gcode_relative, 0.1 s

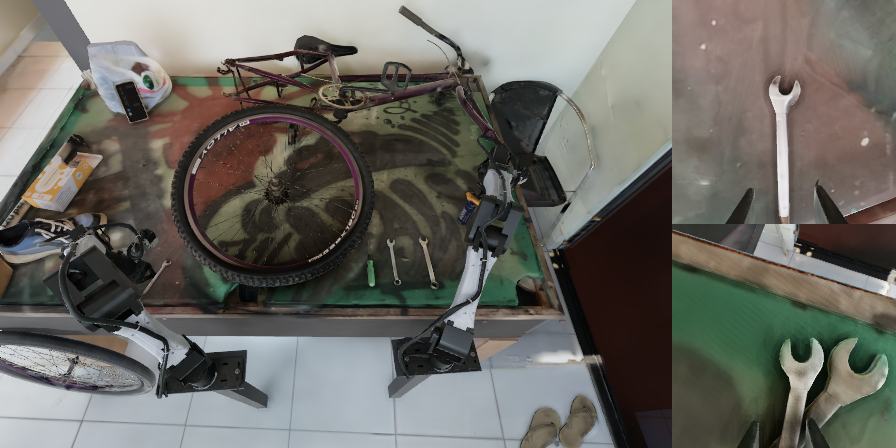R 511 -633 21, 19 -53 -83, -96 -27 -6, 26. L 288 508 54, 24 -14 -96, -45 -89 2, 33. Camera -171 -30 978, 54 -3 -84, -7 -100 -1

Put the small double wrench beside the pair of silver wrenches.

T1 G91 G1 X0.0 Y0.0 Z0.0 A0.0 B0.0 C0.0 S26.6
T2 G91 G1 X0.0 Y0.0 Z0.0 A0.0 B0.0 C0.0 S33.6
